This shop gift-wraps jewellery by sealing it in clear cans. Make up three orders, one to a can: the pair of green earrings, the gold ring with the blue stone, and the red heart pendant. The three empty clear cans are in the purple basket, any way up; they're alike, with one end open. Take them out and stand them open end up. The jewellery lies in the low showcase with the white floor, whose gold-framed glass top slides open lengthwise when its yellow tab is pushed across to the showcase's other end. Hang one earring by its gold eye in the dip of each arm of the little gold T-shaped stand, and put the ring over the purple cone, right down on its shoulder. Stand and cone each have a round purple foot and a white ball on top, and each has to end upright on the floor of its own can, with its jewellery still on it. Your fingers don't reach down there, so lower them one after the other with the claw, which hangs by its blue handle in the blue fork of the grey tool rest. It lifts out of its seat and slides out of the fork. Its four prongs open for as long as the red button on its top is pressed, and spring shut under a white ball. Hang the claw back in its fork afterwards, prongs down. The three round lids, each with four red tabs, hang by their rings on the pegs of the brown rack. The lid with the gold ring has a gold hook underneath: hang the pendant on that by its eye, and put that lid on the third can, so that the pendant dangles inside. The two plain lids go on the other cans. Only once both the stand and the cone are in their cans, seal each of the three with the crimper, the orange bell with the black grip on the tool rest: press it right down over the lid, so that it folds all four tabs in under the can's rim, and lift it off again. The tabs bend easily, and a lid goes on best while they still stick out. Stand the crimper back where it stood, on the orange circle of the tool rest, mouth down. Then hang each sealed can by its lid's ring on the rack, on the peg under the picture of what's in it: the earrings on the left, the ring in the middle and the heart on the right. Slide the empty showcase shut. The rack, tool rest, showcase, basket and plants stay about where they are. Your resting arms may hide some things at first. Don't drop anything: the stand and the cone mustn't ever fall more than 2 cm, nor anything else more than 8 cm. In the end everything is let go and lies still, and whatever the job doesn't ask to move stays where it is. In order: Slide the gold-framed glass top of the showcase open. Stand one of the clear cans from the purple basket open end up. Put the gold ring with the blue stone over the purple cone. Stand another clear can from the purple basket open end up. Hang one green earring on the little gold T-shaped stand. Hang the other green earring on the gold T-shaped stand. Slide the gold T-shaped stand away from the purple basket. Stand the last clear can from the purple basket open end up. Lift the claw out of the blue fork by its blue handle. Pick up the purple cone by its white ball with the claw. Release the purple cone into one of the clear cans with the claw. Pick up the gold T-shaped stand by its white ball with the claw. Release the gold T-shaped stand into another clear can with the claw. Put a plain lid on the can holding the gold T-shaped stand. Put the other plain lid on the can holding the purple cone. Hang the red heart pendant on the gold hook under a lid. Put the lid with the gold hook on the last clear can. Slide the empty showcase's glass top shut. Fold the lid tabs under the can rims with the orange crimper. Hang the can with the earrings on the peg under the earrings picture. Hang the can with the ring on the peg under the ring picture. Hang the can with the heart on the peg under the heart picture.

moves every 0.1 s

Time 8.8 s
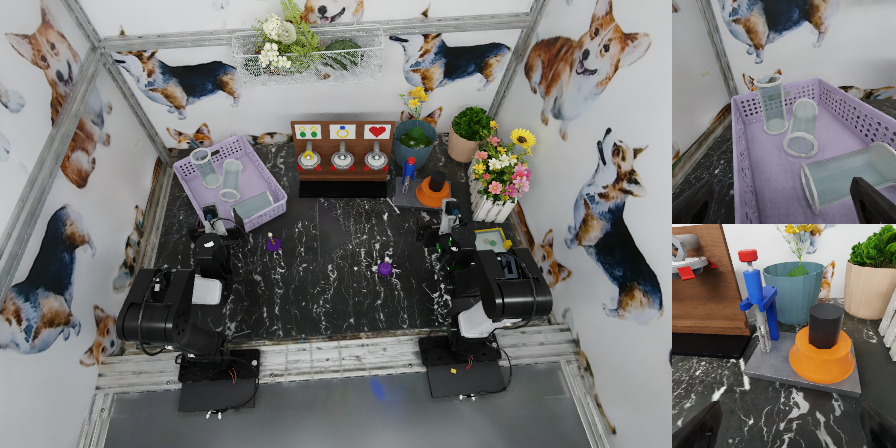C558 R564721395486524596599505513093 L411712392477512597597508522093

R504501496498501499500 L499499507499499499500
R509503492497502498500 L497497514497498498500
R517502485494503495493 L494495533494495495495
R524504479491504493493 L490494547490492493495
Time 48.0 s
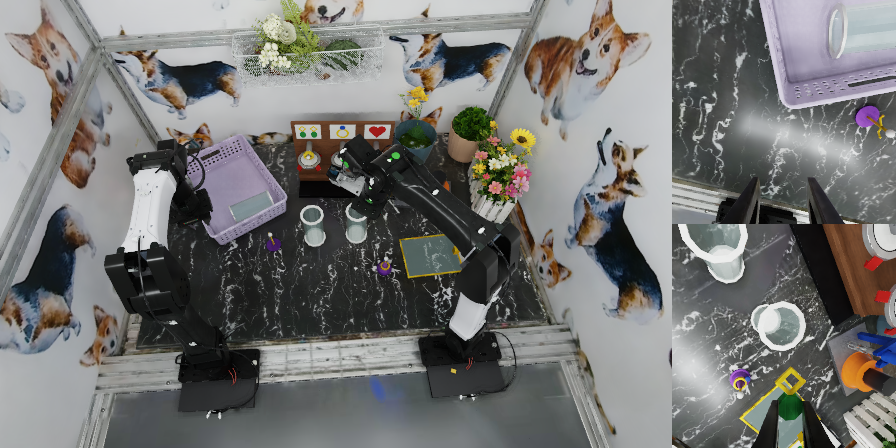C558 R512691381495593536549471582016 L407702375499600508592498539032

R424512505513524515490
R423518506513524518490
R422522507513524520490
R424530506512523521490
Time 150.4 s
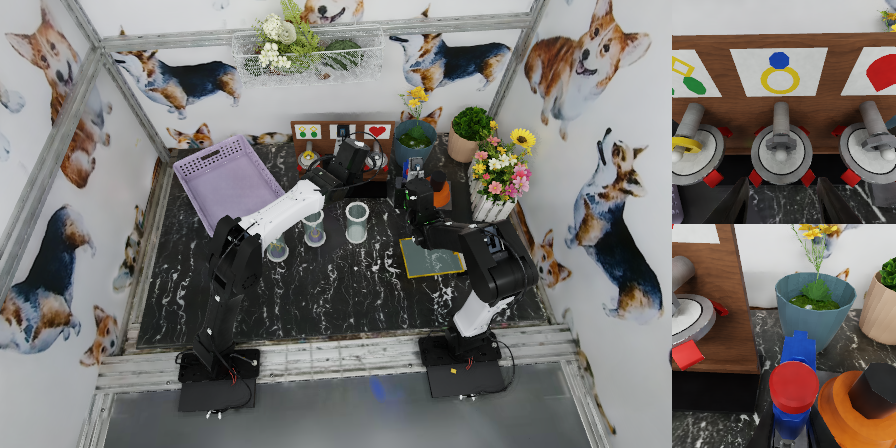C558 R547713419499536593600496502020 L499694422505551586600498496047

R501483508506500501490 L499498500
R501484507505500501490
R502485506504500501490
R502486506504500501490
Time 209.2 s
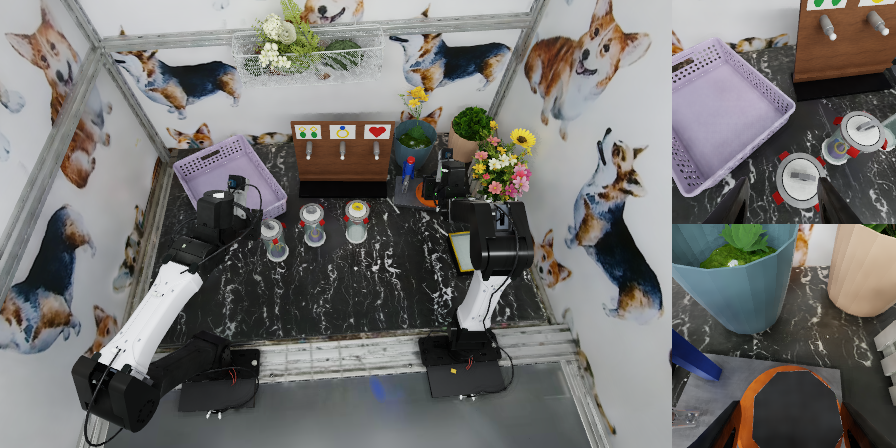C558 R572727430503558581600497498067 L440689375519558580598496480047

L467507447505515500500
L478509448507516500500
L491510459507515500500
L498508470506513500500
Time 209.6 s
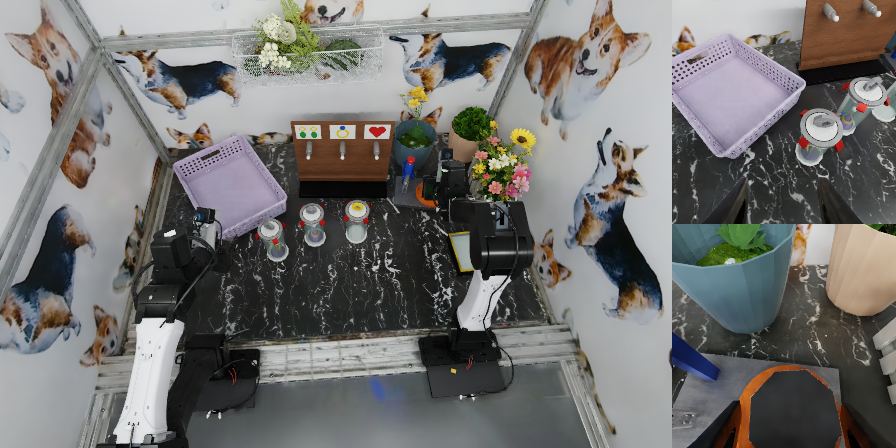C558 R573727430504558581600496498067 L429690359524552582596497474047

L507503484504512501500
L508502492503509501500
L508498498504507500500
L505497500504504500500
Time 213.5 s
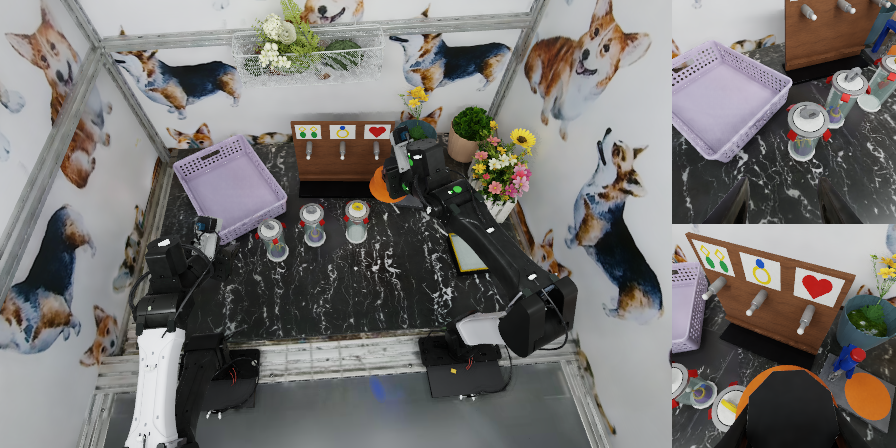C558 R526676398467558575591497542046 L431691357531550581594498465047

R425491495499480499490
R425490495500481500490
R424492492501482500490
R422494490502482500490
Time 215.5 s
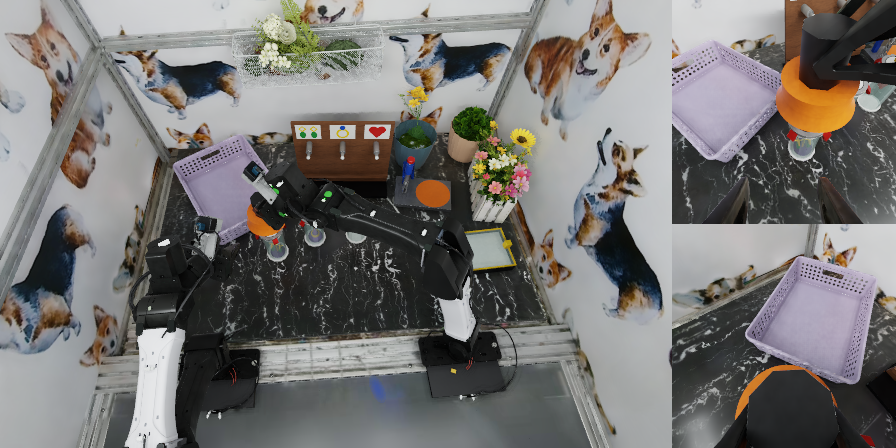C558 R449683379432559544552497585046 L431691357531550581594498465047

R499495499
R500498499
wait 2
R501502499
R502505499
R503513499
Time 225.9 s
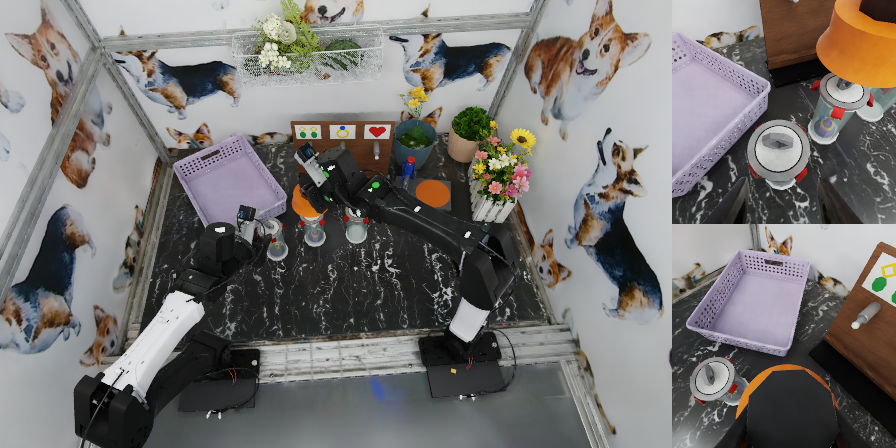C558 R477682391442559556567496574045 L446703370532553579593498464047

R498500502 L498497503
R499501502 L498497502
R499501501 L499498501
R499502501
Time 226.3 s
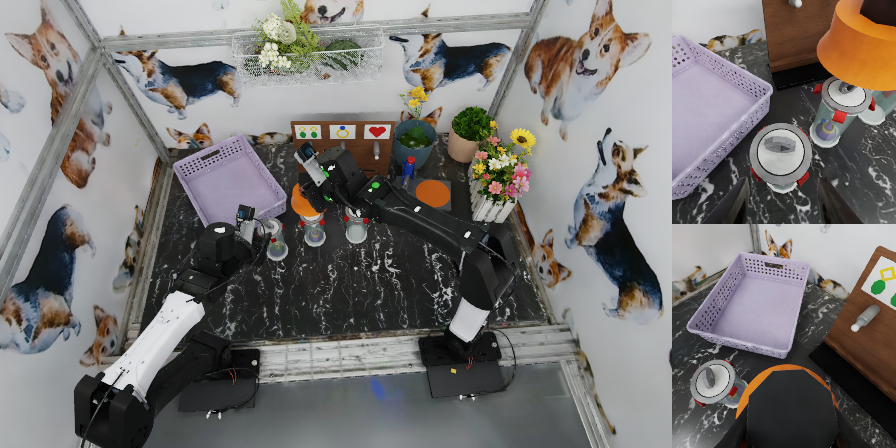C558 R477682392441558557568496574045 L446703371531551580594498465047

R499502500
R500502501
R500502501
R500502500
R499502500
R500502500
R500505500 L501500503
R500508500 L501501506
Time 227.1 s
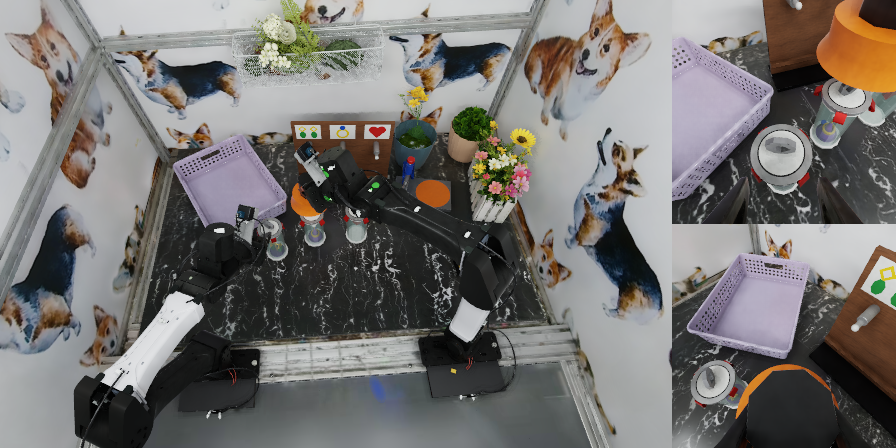C558 R477682392441558557568497573045 L446702371531551580594498465047

R500516499 L504502514500502500500
R500521498 L506503521500504500500
R499525499 L507506524500504500500
R499525500 L509503523502505500500
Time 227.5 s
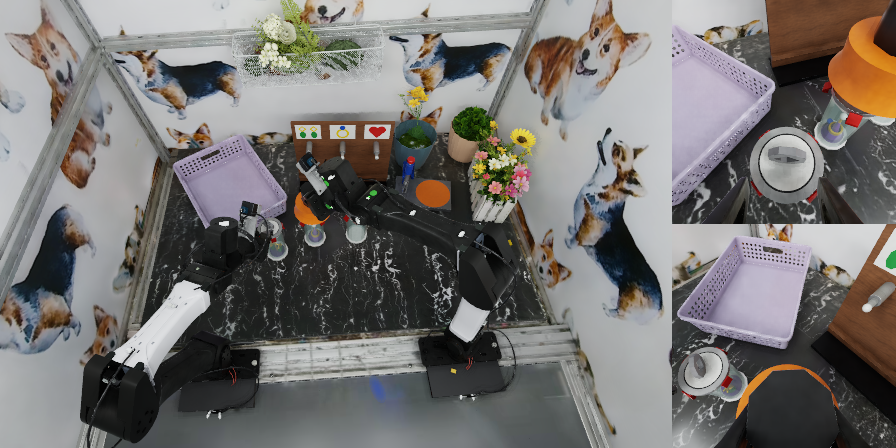C558 R478690391443561555568497573045 L446707375530554578594497465047

R498522501502499502490 L511500519505505499500
R497521502502499503490 L510497517506504499500
R496516503502499503490 L508501514505503499500
R495513504503500502490 L506507509503503500500
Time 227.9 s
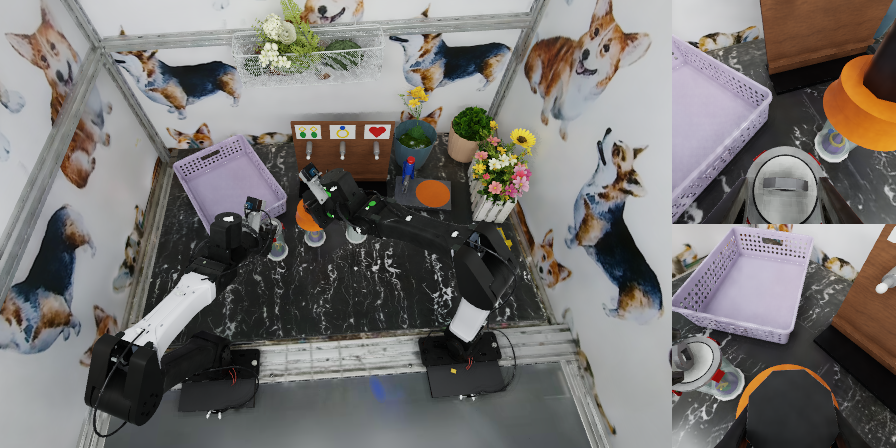C558 R478698391442559556568497573045 L448709380533552579593497464047

R496515503 L505508506502503500500
R497517502 L504505504502503501500
R498519502 L504502503502502501500
R498518502 L503501502
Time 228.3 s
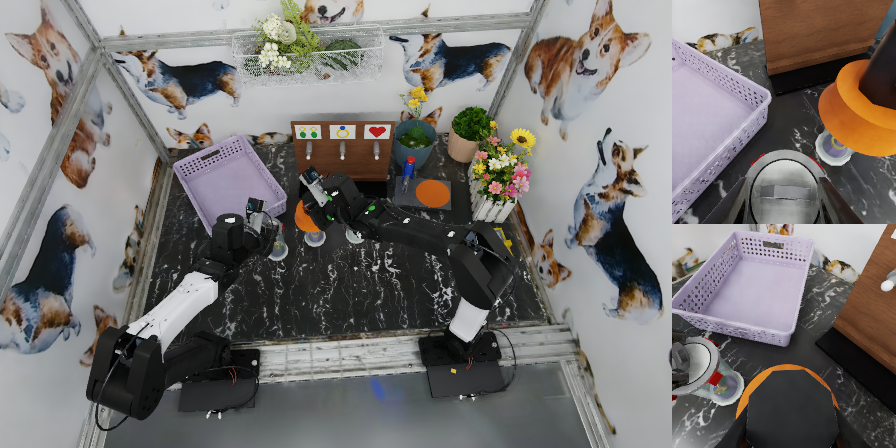C558 R477701391440557557568497574045 L449710381533551580593497463047

R499517502 L502502501
R499517501 L501502501
R500517501498500497490 L501503501
R500516501498500497490 L501503500
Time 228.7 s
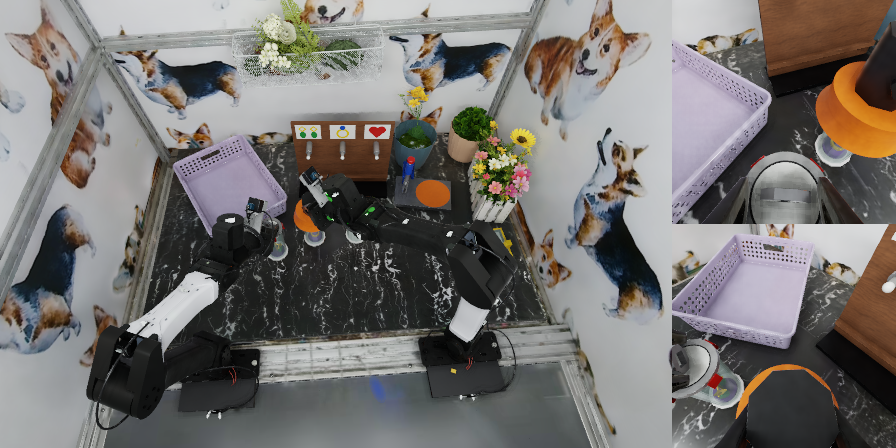C558 R477701391440555557568498574045 L449711381533551580593498463047

R500516500498500497490
R500516500498500497490
R501517500498500497490
R501515500498500497490
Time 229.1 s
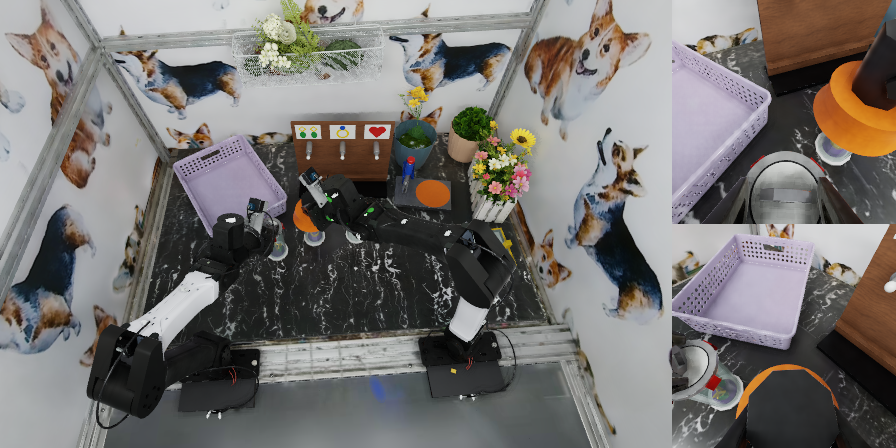C558 R476702392439555558568498574045 L449711381533551580593499462047

R502513499498500496490
R503513498497500496490
R503512498497500496490
R504512498497500496490
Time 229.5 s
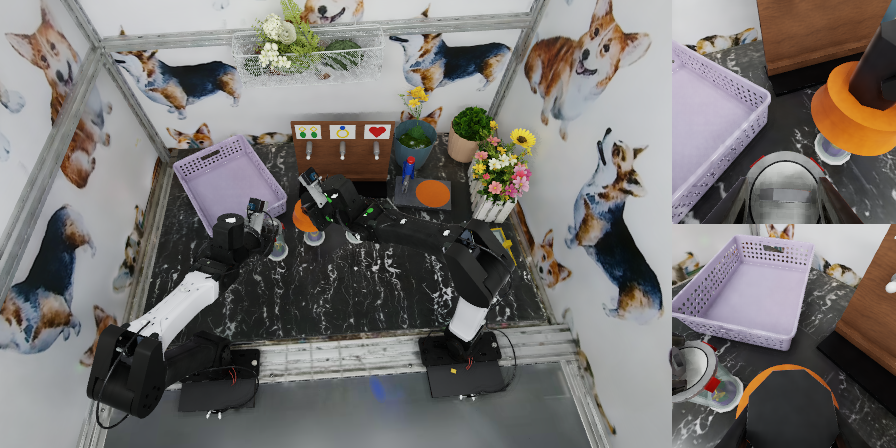C558 R476702392439555558568498574045 L449711381533551580593499462047

R503511498497500496490
R503508497498500497490
R503502498
R503502498
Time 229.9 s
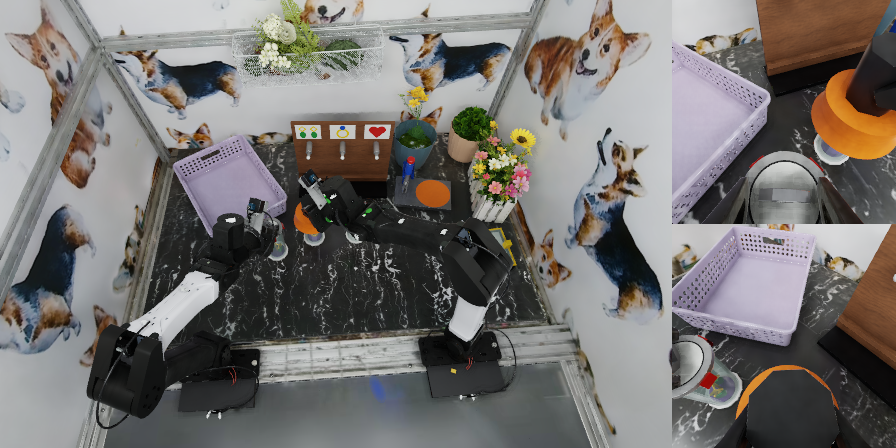C558 R476704392440557557568498574045 L449711381533551579592499462047

R503502498
R503502498
R503502498
R503502498
R503502498
R503502498
R503502498
R502502499
R502502499
R502502499
R502501499
R501502499
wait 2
L500500500500500500470
L500500500500500500470
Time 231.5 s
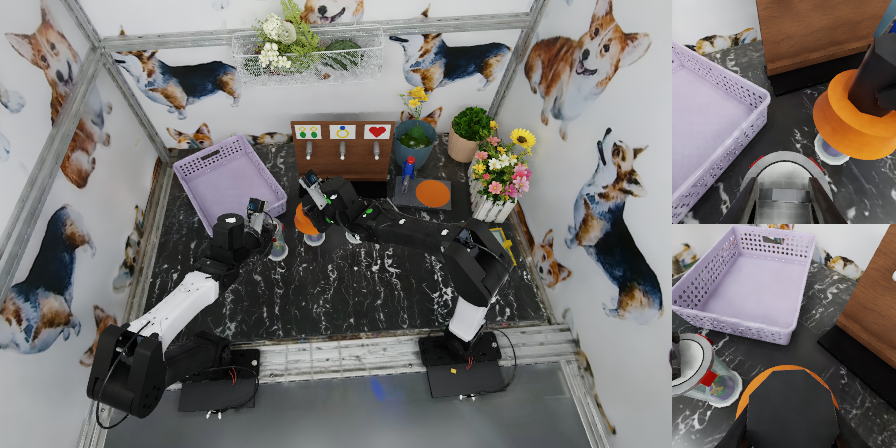C558 R477704392440557557568497574045 L449711381533551579592499462032

L500500500500500500484
L500500500500500500488
L500500500500500500488
L500500500500500500488
R500497501501500501490 L500497500
R498493502502500502490 L500495500
R497490504503500503490 L500485501
R496487504504500504490 L500476501
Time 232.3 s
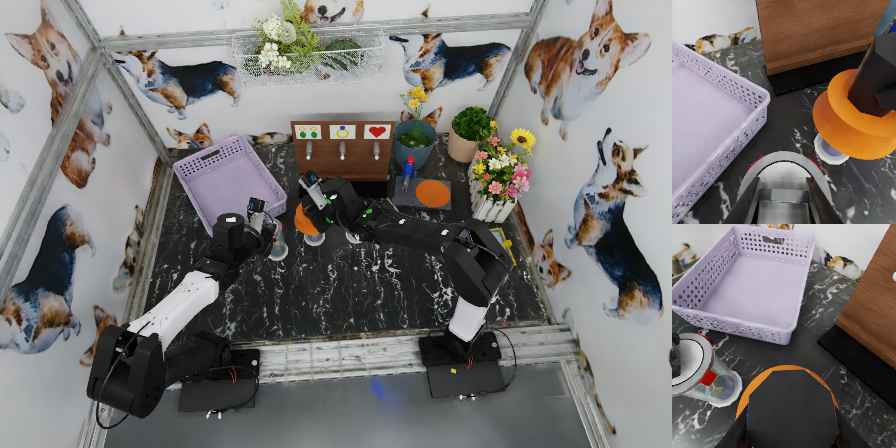C558 R477704392440557557568497574045 L449711381533552579592499462030

R497487504504500504490 L500471501
R497488504503500504490 L501466501
R497488504503500504490 L501467503505501498490
R497488504503500504490 L502468505507501497490
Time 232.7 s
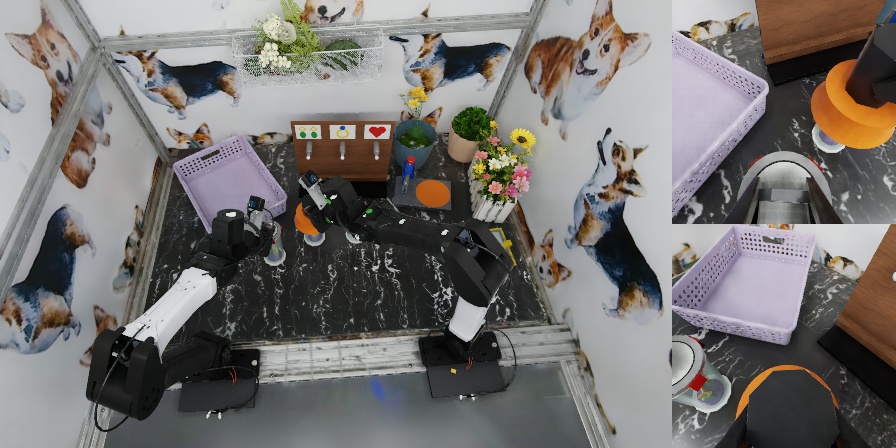C558 R477704392440557557568497574045 L449710379532558575592498462030

R496488504503500504490 L503468507508500497490
R496488504503500504490 L503468509509500497490
R496488503503500504490 L503468509509500497490
R496488503503500504490 L503468510510500497490
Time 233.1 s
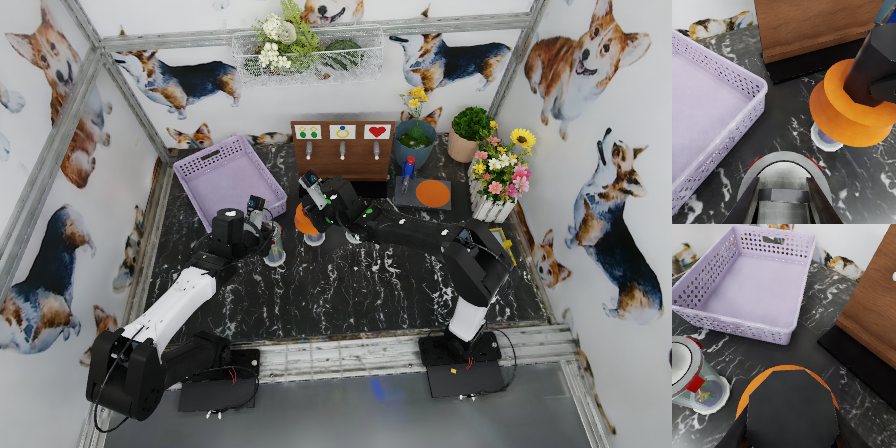C558 R477704392440557557568497574045 L449709379533558575592497462030

R496485503503500503490 L503470509509500497490
R496482503502500502490 L502477507508500497490
R496476503501500501490 L501487505505500498490
R497470504500500500490 L501495503
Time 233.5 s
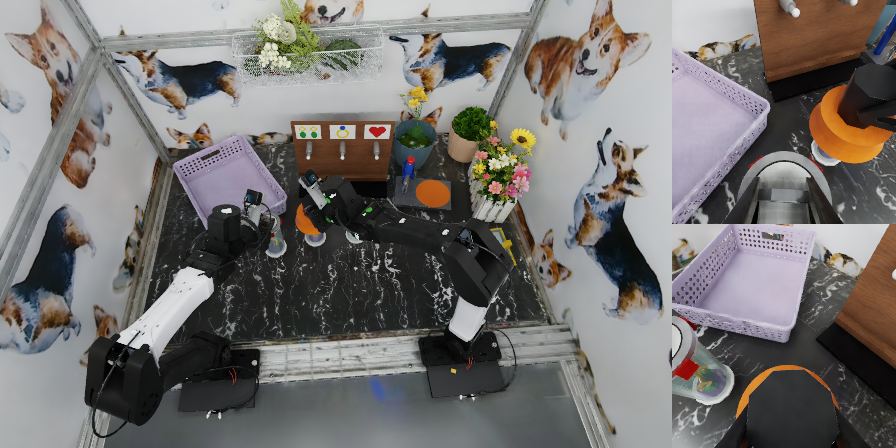C558 R477704391442560556568496574045 L449703381534552578592498461030

R496461504 L500498502
R494452504501500503490 L500499502
R493441504503499505490
R494432503504499507490
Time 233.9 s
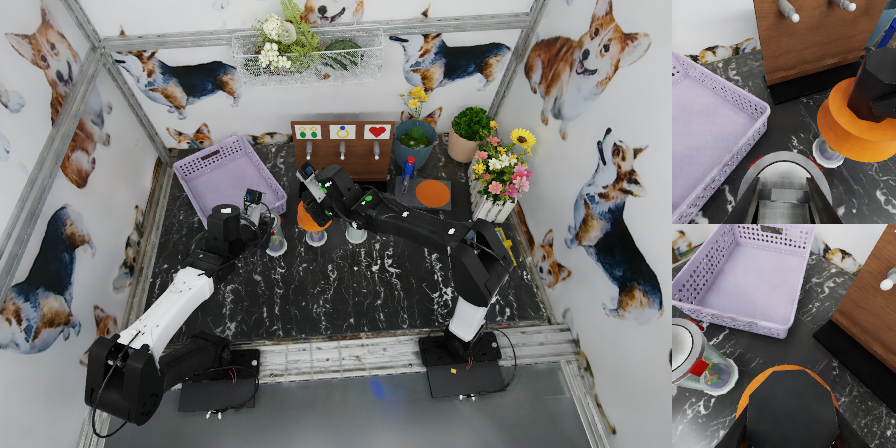C558 R478697391445564554567495574045 L450702381534551579592498461030

R494437502505499508490
R495443501504499508490
R494453501505499508490 L500502500
R493458502505499509490 L500502500
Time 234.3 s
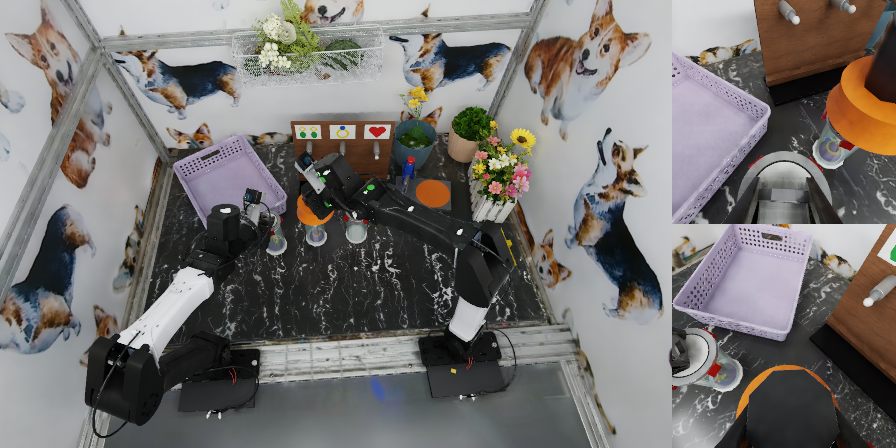C558 R478691391447566553567495574045 L450702381534551579592498461030

R492463503506499510490 L500502500
R491463504506500510490 L500502500
R489461506507500511490 L500502500
R489460506508500512490 L500502500
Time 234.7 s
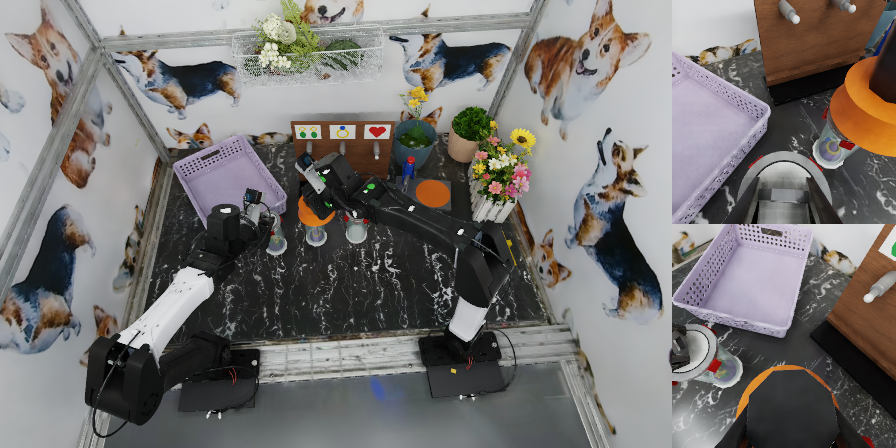C558 R479690390447566553567495574045 L450702381534551579592498461030

R490463506507500511490
R492472504506499509490
R493481504504500507490
R494491502502500505490
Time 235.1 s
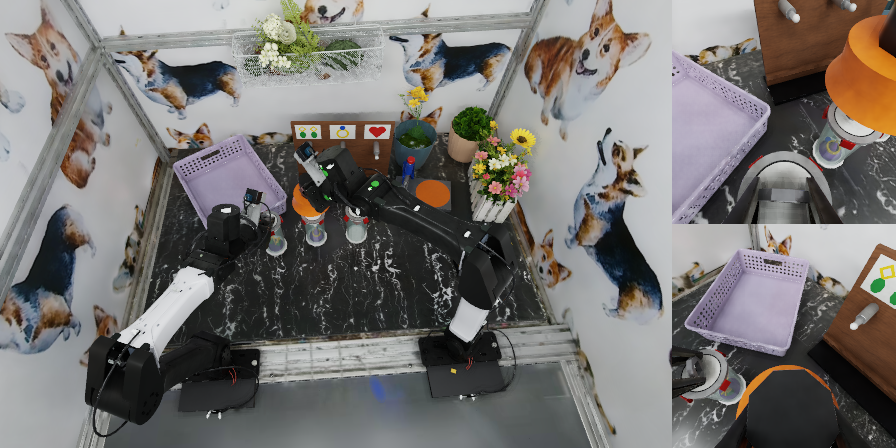C558 R477681392442559557568495574045 L450702381534551579592498461030

R496499501
R498501500
R500503500
R500504499
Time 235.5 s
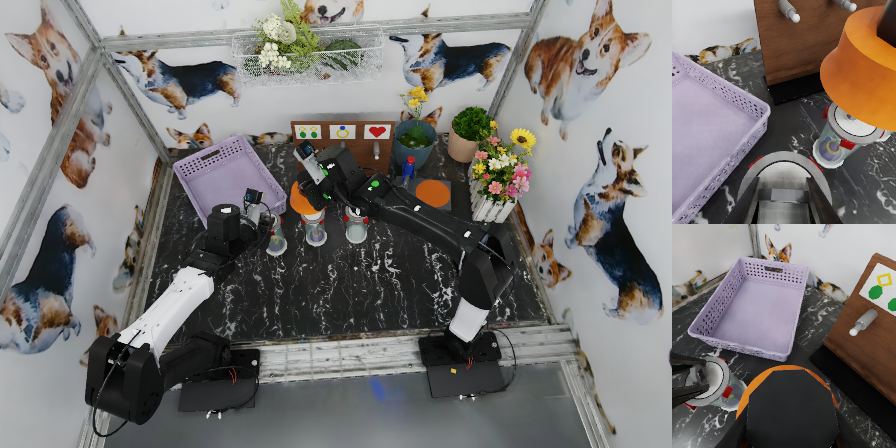C558 R476680392441557557568497573045 L450702381534551579592498461030

R500505499
R500505499
R501505500
R501505500
R501504500
R500504499
R509504501499501499490 L499494500
R519504503499503499490 L499487501
R541503504499507499490 L498470504500498500490
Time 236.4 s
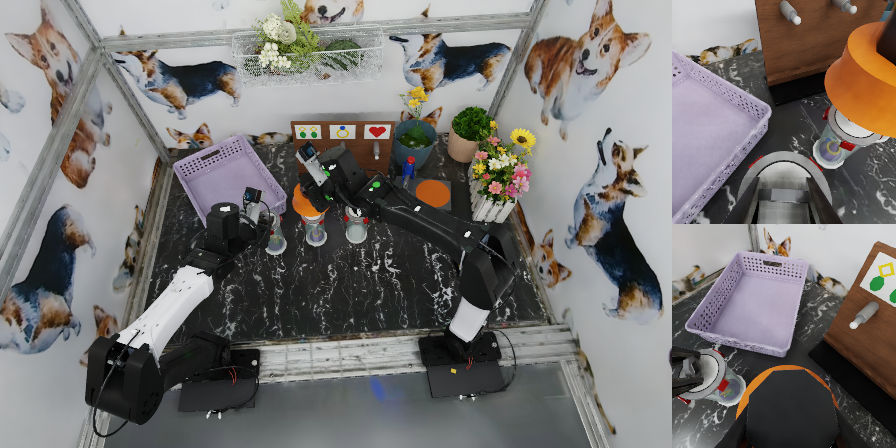C558 R479683392443559557569497573045 L449700382534551579592498462030

R560497506501511500490 L498456506500497500490
R570494504502514500490 L497452515500495500490
R571493502502514501490 L495457523498492501490
R554497500501511501490 L496472534495490502490
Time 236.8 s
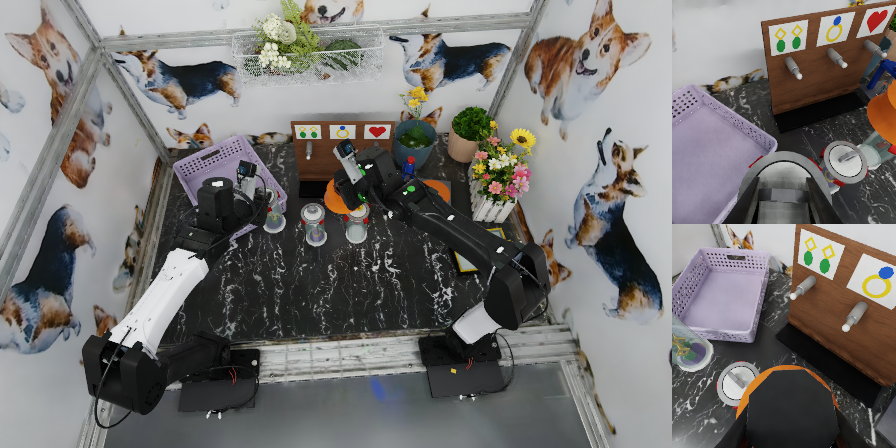C558 R501682394451558565579497562045 L450681389533547582593499464030

R540502499500508500490 L498482541494487502490
R519504499500504499490 L505492546495485501490
R508504499 L511498548496484500490
R502502500 L519502543498484500490
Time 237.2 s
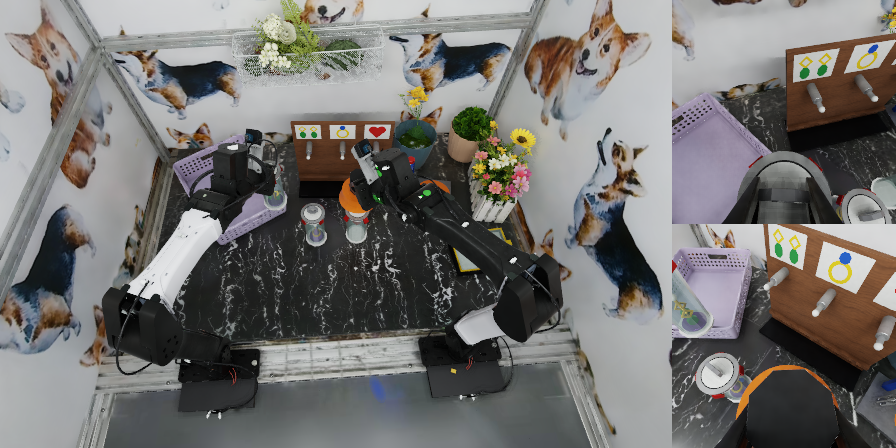C558 R509682394455558568582497558045 L453678406522550584597499475030

L525504538499484500490
L531506526500484499490
L534506518501484499490
L532511510501486499490
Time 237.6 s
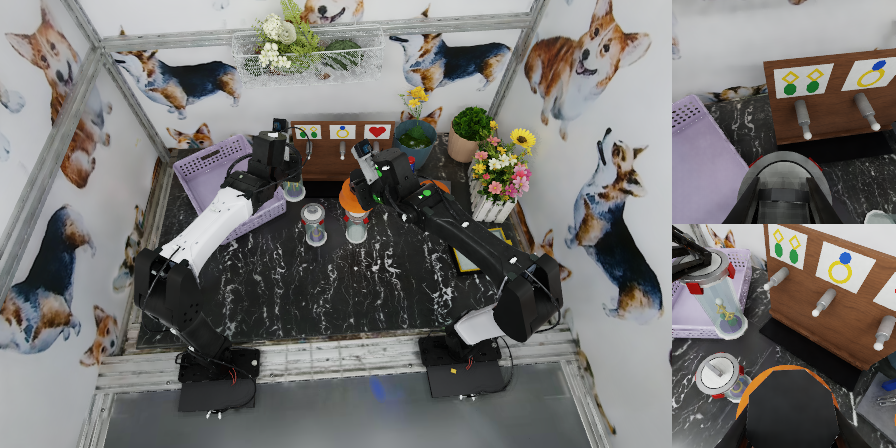C558 R509682394455558568582497558045 L466682415514552584599499484030

L527516507501486499490
L515524505502488499490
L507530504502489499490
L501533504503491499490
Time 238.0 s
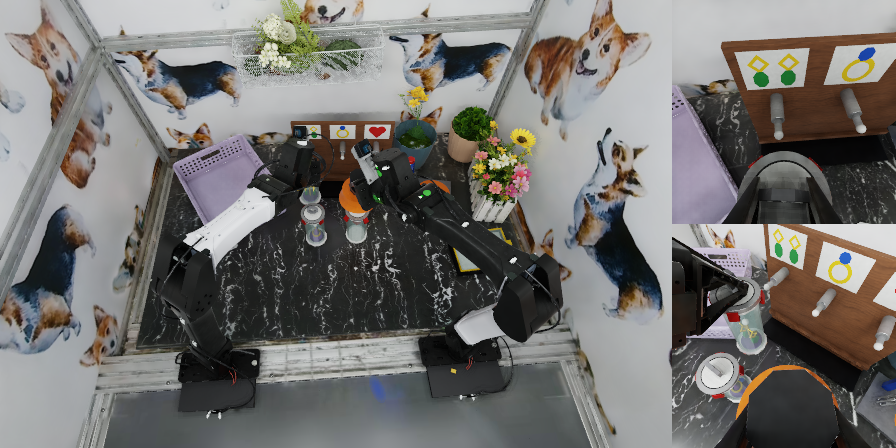C558 R509682394455558568582497558045 L475689416510552585599498489030

L499538503502492500490
L498535508502493501490
L497528512502494501490
L498515517503495500490
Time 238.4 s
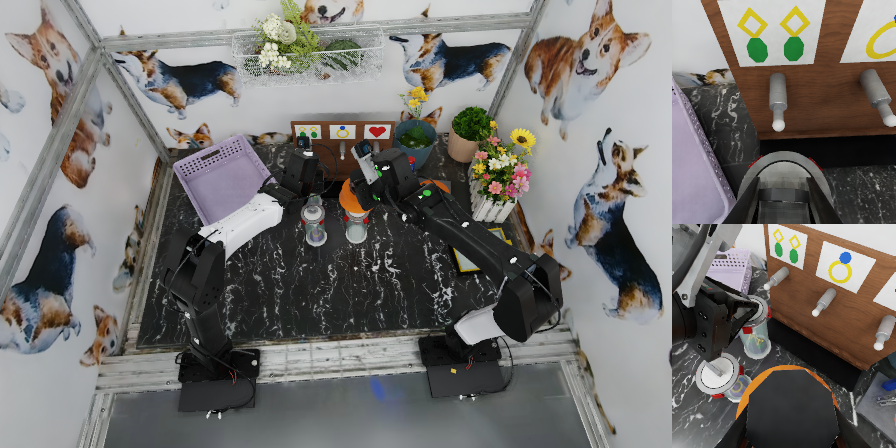C558 R509682394455558567582497558045 L475699418507553585600499492030

L497507518503495500490
L497502520502496500490
L496496522502496500490
L497493518503497500490
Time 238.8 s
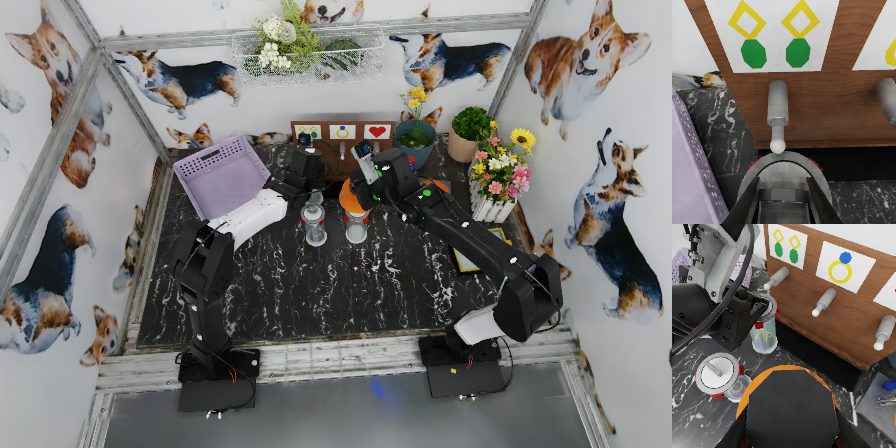C558 R509682394455558567582497558045 L475702424506552585600498494030

L497495512502498500490
L498499506
L499500503
L498500502
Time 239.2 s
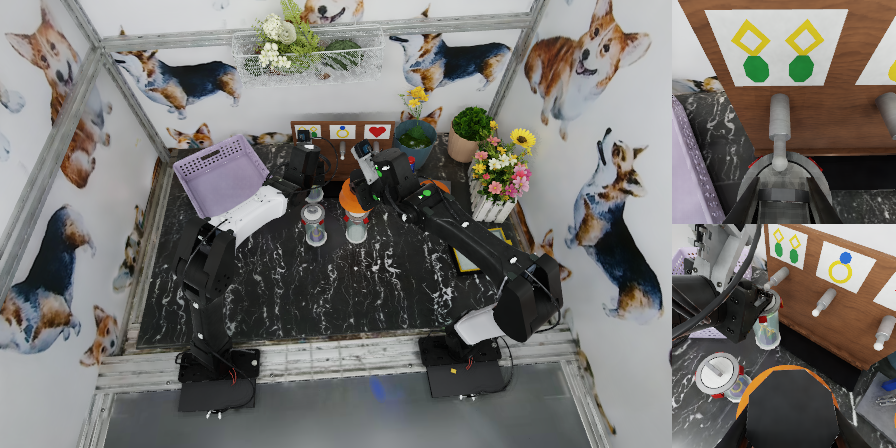C558 R509682394455558567582497558045 L475701426506551586600497495030

L498499501
L497499501
L497499501
L498499501
L498499501
L497499501
L497500500
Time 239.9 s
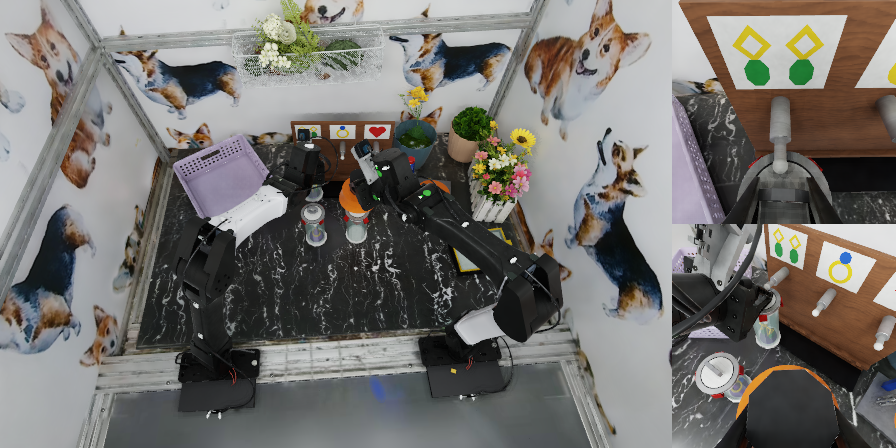C558 R509682394455558567582497558045 L475701426506551586600497495030

L498501500
hold
hold
hold
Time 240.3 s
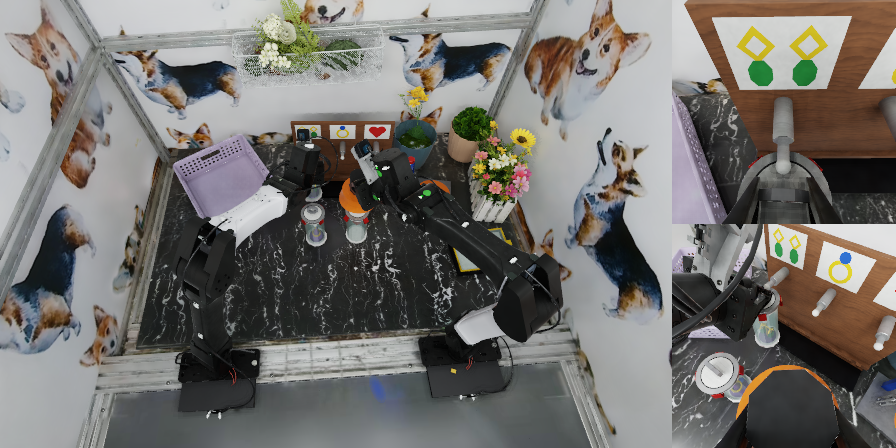C558 R509682394455558567582497558045 L474701427505550586600498496030

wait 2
R500503500 L500501501
R500506499 L500501502
R500513499 L501500504
R499517500 L501500505
R499521502 L500500505
